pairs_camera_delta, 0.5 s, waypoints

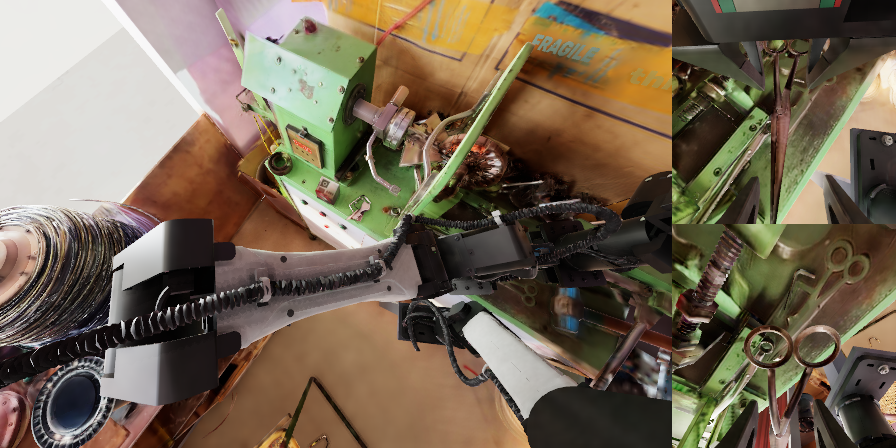R 366 70 421, -1 30 96, 7 95 -29, 39. L 276 79 422, 75 15 65, 6 95 -29, 46. Camera 666, -5 -29 -96

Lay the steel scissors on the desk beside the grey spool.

R: grip=-5 | L: position x=+9 y=-3 z=+12 rotation rx=+0.5 ry=-0.7 rz=-0.4 grip=+1
